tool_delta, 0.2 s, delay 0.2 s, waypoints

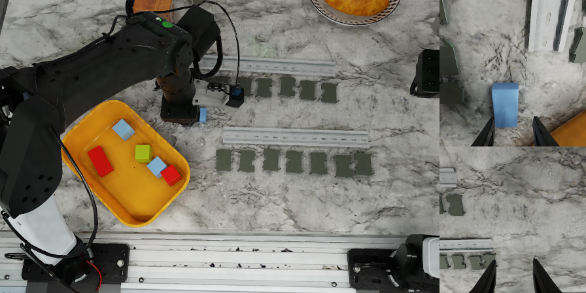R 326 578 283, 1 98 18, 100 1 -10, 38. L -98 673 287, 4 100 -4, -5 -3 -100, 41. Camera 712, -5 95 30, 100 5 0

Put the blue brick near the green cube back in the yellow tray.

R500500500498500500499 L504492516504508502501
